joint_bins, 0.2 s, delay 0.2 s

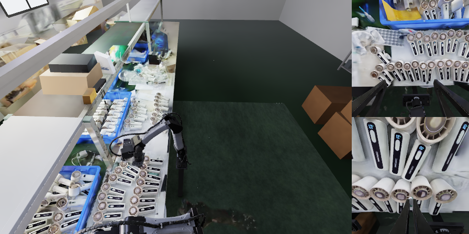R joints 27 98 74 -61 0 29, 290 -143 105, 8 3 -100, -3 -100 -4, 9. L joints 13 77 97 -84 6 12, 273 335 312, 45 -1 -89, 0 -100 1, 93. Camera 18 457 1137, 3 -73 -68, -100 -4 0

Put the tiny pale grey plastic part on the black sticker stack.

91 134 134 127 127 90 10 128 128 128 128 128 128 255
